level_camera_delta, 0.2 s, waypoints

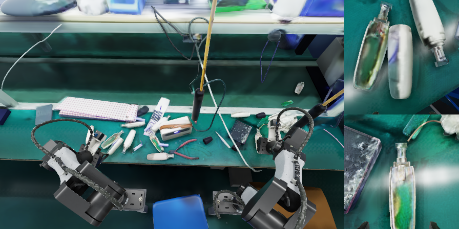R 401 764 308, 9 83 56, 99 0 -16, 52. L -322 762 267, 31 82 48, 85 -1 -53, 43. Camera 836, -2 85 52, 100 2 0

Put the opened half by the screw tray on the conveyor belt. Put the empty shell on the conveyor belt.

R505515520500500500499 L506514516500500501499
